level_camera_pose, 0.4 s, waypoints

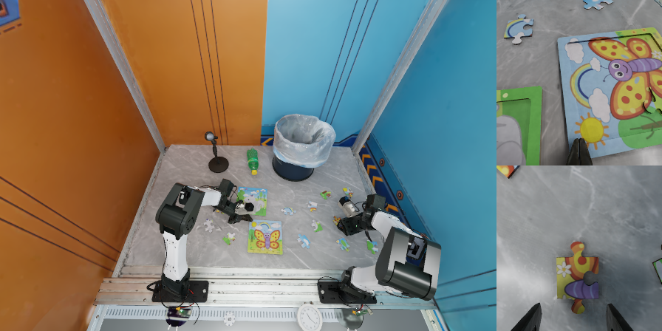R 419 865 372, -14 93 34, 94 2 34, 52. L 3 878 405, 79 59 -19, -24 0 -97, 0. Camera 897, 0 77 64, 100 1 0
R605716343486593534594502534052 L501720351579559481476500403000

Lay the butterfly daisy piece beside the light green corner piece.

R605721345485591539593500537053 L500723350577561479476497403000
